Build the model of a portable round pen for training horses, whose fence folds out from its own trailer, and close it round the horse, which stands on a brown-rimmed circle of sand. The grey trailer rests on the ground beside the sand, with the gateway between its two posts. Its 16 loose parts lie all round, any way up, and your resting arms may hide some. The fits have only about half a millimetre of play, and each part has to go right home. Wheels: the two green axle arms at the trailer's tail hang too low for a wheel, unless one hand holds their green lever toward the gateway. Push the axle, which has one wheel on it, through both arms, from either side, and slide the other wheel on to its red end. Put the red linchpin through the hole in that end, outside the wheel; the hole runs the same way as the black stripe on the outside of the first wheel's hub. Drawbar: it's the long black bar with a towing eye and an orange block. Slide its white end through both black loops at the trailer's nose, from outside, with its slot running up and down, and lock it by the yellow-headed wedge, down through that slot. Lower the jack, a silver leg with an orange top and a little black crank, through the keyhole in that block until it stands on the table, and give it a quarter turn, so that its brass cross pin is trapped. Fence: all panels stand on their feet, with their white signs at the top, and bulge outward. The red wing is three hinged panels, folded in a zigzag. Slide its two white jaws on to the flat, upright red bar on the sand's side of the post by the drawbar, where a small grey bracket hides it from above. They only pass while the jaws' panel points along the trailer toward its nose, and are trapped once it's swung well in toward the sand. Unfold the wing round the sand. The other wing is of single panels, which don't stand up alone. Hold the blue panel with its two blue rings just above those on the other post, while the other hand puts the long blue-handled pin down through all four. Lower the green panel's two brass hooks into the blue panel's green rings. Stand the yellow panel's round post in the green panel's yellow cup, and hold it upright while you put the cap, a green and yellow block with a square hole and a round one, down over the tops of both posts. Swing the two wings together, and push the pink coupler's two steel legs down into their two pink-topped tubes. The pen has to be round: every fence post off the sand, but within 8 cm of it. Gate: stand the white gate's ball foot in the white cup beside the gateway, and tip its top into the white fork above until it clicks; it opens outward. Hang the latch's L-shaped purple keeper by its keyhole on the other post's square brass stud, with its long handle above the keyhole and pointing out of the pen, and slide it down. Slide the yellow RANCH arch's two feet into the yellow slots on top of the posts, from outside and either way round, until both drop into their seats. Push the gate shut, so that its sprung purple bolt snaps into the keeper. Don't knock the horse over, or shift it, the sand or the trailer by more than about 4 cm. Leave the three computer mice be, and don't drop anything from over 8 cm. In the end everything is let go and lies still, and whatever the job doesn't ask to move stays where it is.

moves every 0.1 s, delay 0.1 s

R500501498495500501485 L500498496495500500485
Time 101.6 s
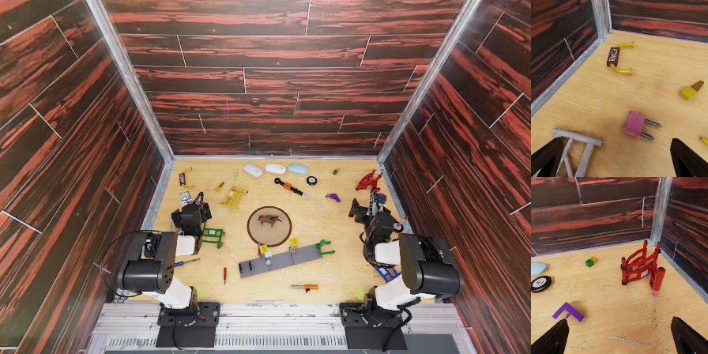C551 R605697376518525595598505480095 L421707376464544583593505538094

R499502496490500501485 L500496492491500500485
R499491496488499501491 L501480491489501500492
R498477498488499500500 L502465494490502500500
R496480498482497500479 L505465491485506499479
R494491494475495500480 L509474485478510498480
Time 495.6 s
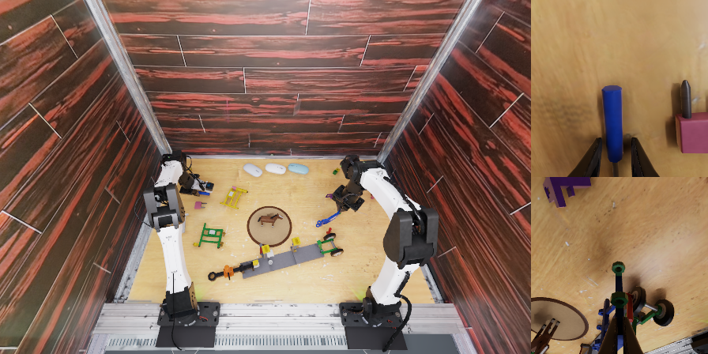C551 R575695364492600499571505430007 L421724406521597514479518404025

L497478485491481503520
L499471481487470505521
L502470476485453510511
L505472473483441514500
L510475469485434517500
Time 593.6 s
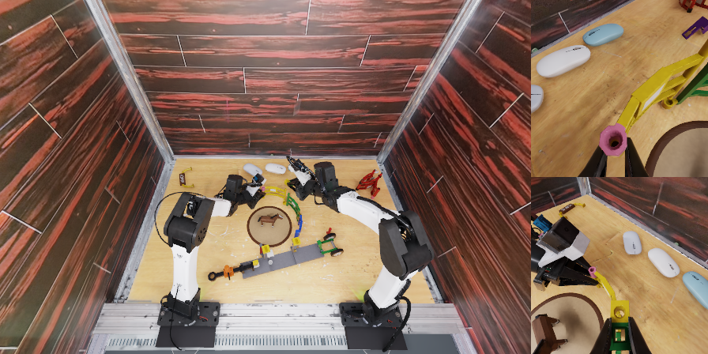C551 R526683390436552557566501575016 L499712397569550552560501420014

L501498499
R500502500 L501498499
R500502501
R500503501
R500502501
R500502501
R500502501
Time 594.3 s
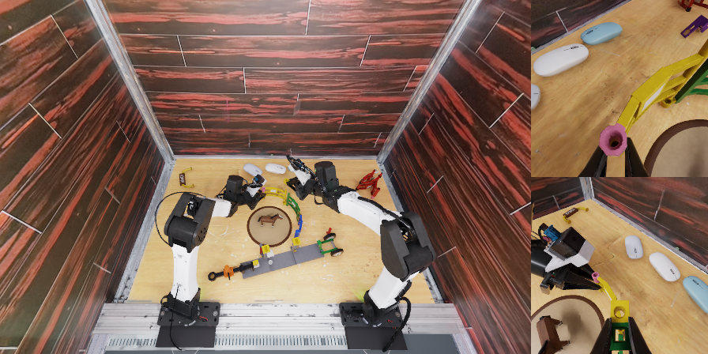C551 R525682390435550556566500576016 L499713397569550552560500420014

R500502501
hold
hold
hold
hold
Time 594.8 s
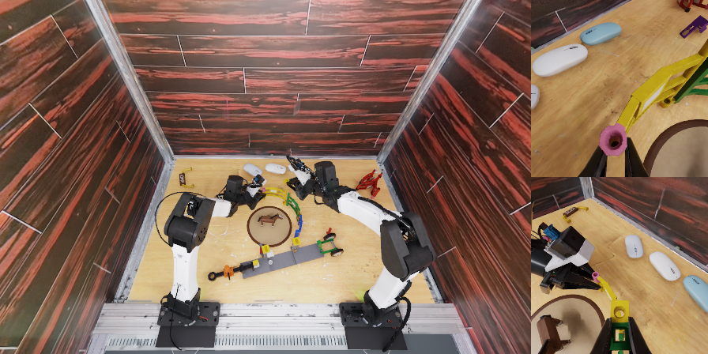C551 R525682389435551556566501576016 L499713397570550552560500420014

R500502501
R501503501
R500503500
R501503500
R501502500
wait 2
L500501500
L500503500
L500504500
L500504501
L501504501
L501504501
L501505501
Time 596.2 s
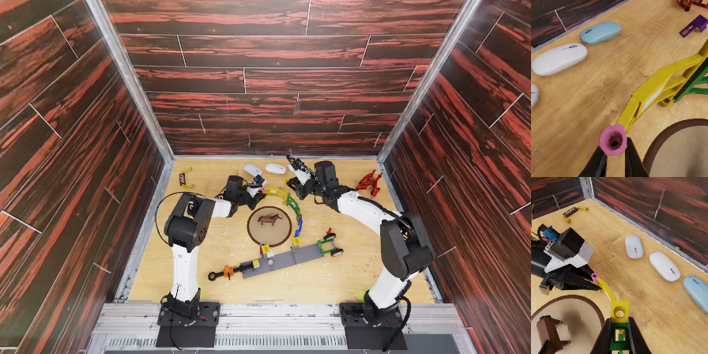C551 R525682390435551556566501576016 L499713397570550552559500420014

L500506501
L500506502
L499507501
L499509501
L499510501
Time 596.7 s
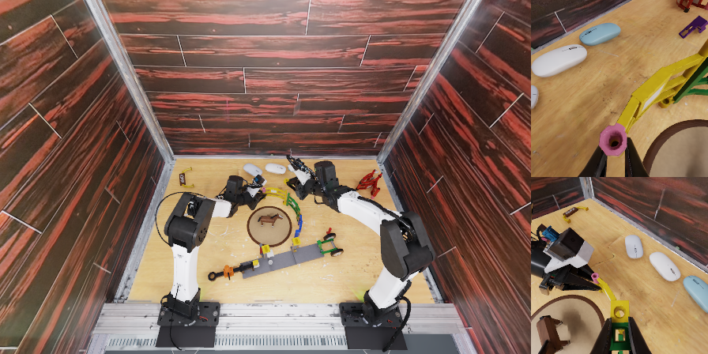C551 R525682390435551556566501576016 L500713397570549552559500419014

L499512501
L499514501
L499515501
L499514501
L499512501
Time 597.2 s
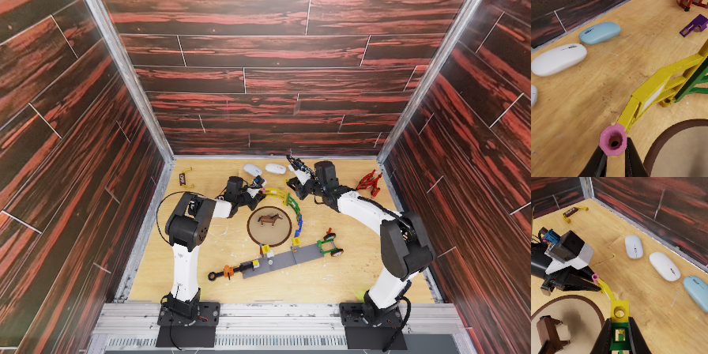C551 R525682390435551556566501576016 L500714397570549552559501419014

L499510501
L499510501
L499510501
L499510501
L499509500
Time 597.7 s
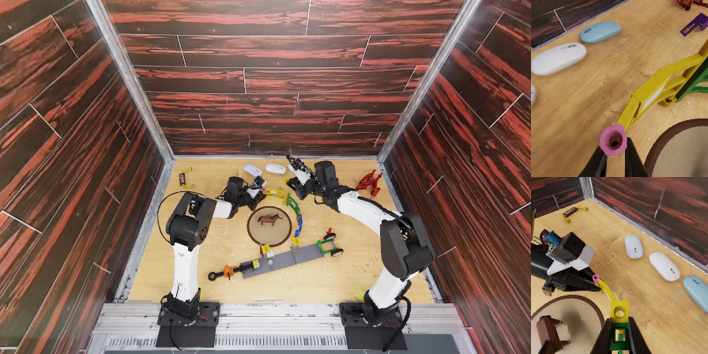C551 R525682390435551556566501575016 L500715397570549552559501419014

L499505500
hold
hold
hold
R500507503502501502490
R501512506504501505490
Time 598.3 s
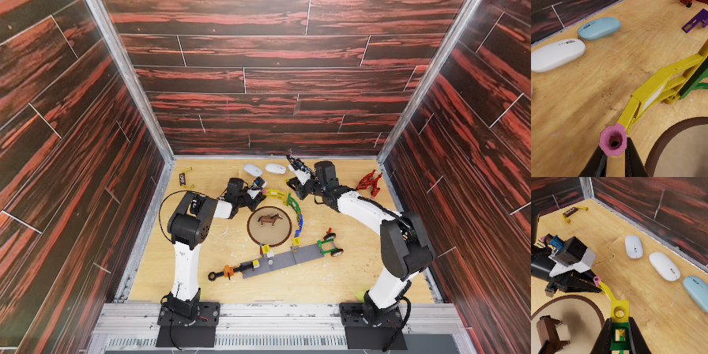C551 R525682390435551556566501575016 L500716397570549552559500419014

R501519506504501505490
R500516506503500505490
R500508507504500505490
R499501507504500505490
R499499504504499504490
